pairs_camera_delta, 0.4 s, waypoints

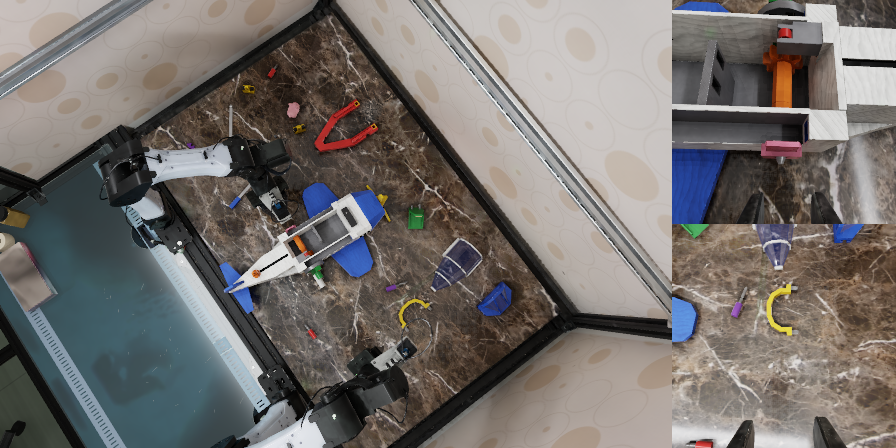R 110 293 1056, 40 -21 89, 66 74 -12, 33. L -145 -26 1257, 34 70 63, -85 52 -12, 26. Camera 1346, 0 -15 -99

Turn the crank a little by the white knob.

R: position x=+0 y=+0 z=+0 rotation rx=-0.1 ry=+0.2 rz=+0.2 | L: position x=+5 y=-3 z=-13 rotation rx=-0.2 ry=+2.8 rz=-0.3 grip=-1
